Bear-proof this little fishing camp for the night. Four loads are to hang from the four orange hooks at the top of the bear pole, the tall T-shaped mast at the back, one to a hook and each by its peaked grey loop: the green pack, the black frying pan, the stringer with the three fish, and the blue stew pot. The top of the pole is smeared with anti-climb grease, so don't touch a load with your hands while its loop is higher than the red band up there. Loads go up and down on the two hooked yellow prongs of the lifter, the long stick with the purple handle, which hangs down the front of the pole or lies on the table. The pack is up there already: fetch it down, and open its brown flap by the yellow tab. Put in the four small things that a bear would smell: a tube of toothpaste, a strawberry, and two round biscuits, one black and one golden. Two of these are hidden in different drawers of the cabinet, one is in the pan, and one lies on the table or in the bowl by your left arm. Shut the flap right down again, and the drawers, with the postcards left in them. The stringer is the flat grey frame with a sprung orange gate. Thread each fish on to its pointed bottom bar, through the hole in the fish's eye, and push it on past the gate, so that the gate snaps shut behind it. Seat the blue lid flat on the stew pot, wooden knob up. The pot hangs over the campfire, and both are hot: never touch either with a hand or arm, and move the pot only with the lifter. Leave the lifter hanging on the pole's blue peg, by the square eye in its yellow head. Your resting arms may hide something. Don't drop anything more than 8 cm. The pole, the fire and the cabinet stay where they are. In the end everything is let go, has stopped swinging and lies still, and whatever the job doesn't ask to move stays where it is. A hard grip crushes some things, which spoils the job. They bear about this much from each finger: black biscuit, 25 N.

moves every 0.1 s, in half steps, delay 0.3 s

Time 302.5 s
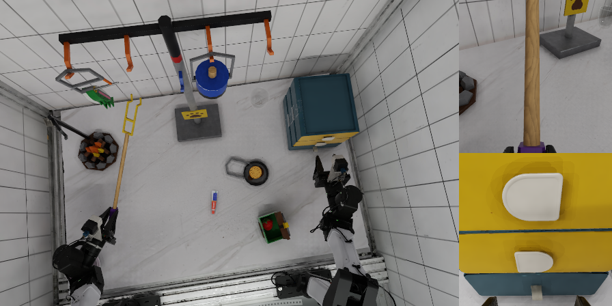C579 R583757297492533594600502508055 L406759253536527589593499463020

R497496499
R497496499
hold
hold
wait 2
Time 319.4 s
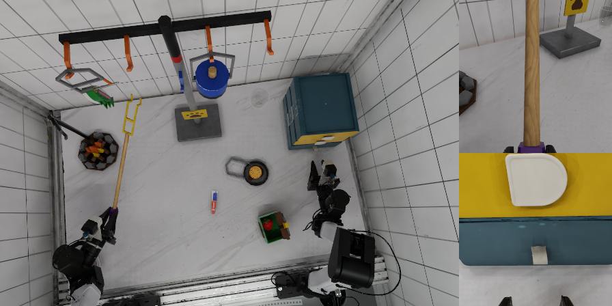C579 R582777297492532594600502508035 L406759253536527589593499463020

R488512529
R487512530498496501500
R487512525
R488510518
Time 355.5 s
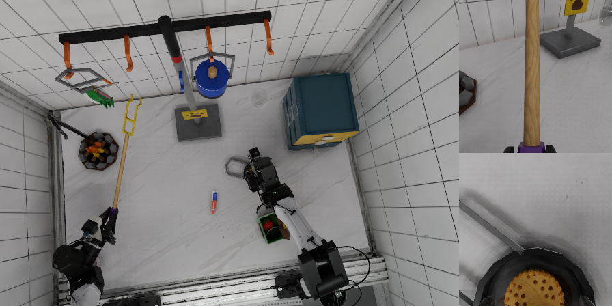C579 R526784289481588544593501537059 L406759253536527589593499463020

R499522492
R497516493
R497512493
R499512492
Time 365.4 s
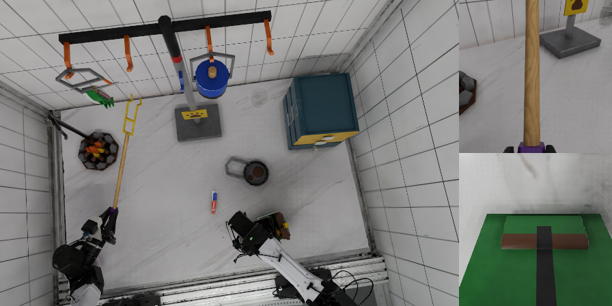C579 R539776235535593511467501595057 L406759253536527589593499463020

R489424494
R497440488
R504462483
R509480481
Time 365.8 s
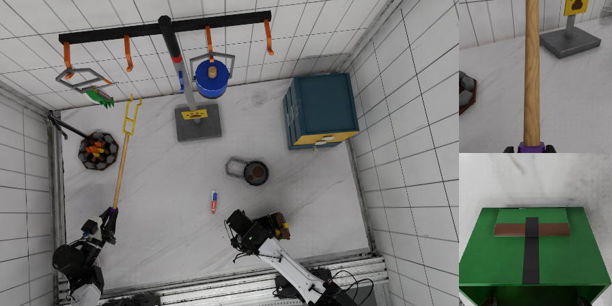C579 R537771237533593512467499595057 L406759253536527589593499463020

R506486484
R502486488
R501486491
R501488491
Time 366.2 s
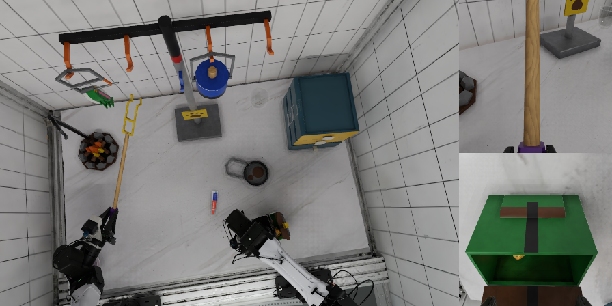C579 R537767236535593511467501594057 L406759253536527589593499463020

R498492496
R497496499
hold
hold
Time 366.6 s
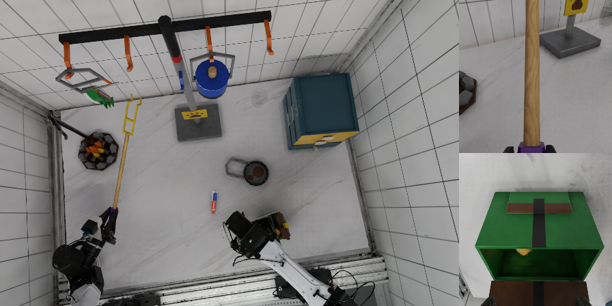C579 R537765235535593511467501595056 L406759253536527589593499463020

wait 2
R478488505508514503500
R460474508517528508500
R440484517528548514495
R440508522534566518495
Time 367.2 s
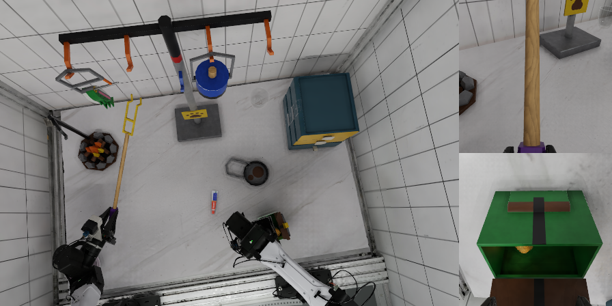C579 R537765235534593512468500595056 L406759253536527589593499463020

R442528527537578521494
R437532536543584525500
R426528545547588532495
R421526549548588536500
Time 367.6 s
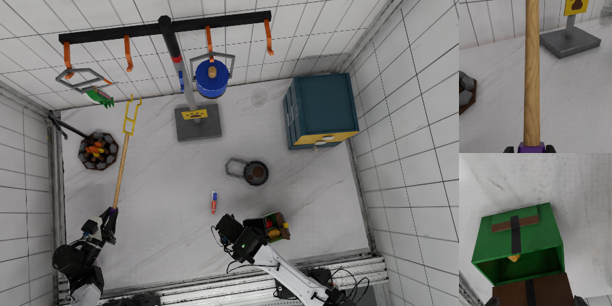C579 R528762237530594517489486598051 L406759253536527589593499463020

R422526551548590540495
R422526551548588540500
R420526552545588544495
R418526553546588546500
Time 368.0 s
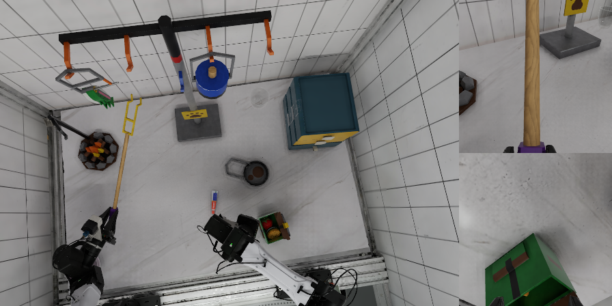C579 R518765240526594523530469590045 L406759253536527589593499463020

R418526553544588551495
R418524553542588552500
R421524554540586552500
R421522554538584553500
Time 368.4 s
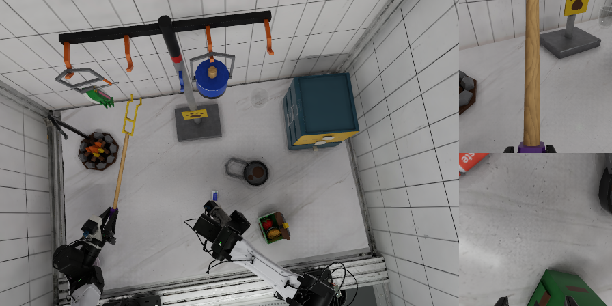C579 R508769245520593531568464563039 L406759253536527589593499463020

R430520550535576550500
R436518545531568546500
R442516542527560543500
R444514542526556541500
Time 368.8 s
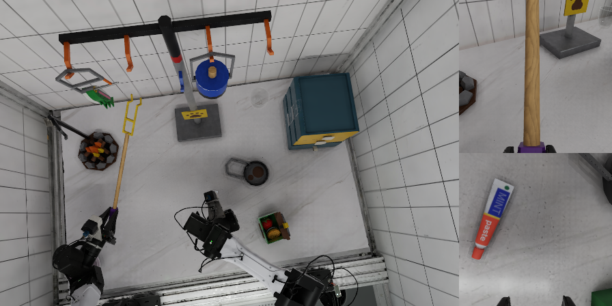C579 R497773250513591538593475526037 L406759253536527589593499463020

R459512535522540530500
R473508529517526519500
R482504523513514510500
R487504521511508506500
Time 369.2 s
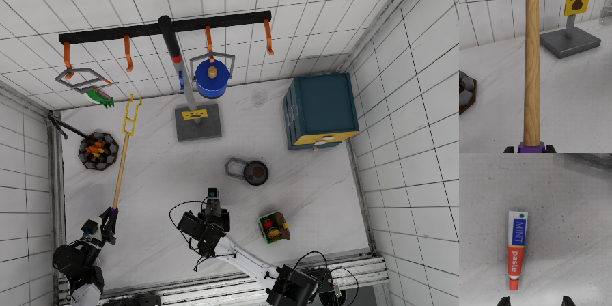C579 R490775253508590543600492497037 L406759253536527589593499463020

R489506520511506504500
R491508519510504502500
R494508516509502501500
R496506511506502499500
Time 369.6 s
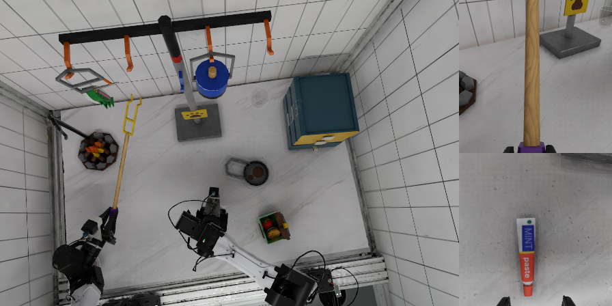C579 R488775254507589545599498489037 L406759253536527589593499463020

R498502505
hold
hold
hold
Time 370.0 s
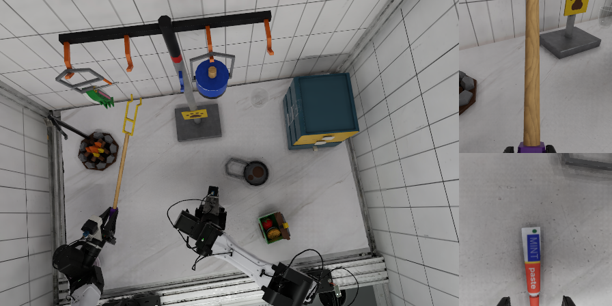C579 R487775256507587548599499488037 L406759253536527589593499463020

hold
R499524503499496498500
R496542506499492498500
R496550506497492499500
R502554504497492497500
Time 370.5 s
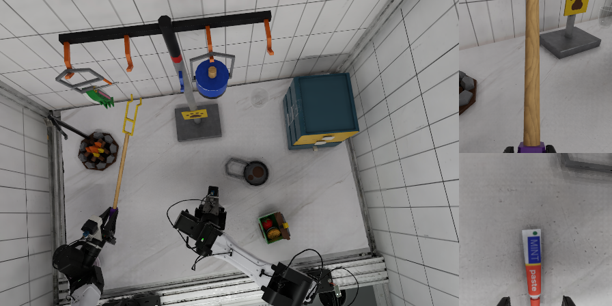C579 R487775257507587549599500487037 L406759253536527589593499463020

R502544504497494499500
R503538503
R504530500
R506526499
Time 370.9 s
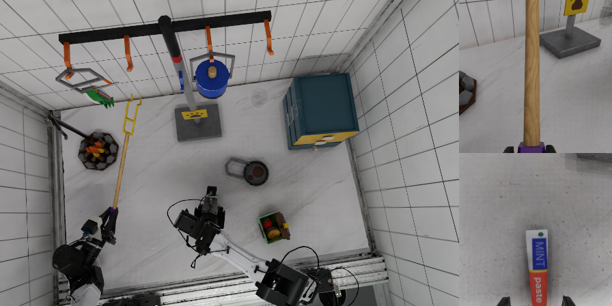C579 R486782257506587549599499489037 L406759253536527589593499463020

R506526499
R508530499
R510532498497496497500
R510532498496496495500
